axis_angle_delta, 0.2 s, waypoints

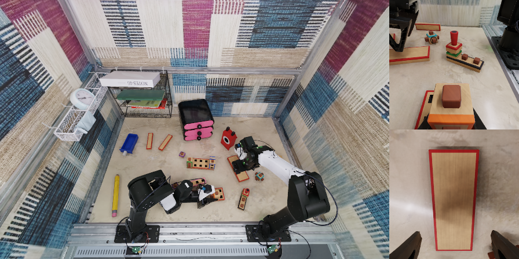R 305 -225 57, 19 6 -98, 31 -95 1, 85. L 157 -63 46, 10 -96 -27, -99 -10 0, 31. Camera -105 47 911, 63 -1 -78, -1 -100 1

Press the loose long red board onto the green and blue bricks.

right position: 0.7 0.2 0.2; rotation: 0.43 -0.90 -0.01 2.2; gripper: 8.5
left position: 0.0 0.0 0.0; gripper: 0.0
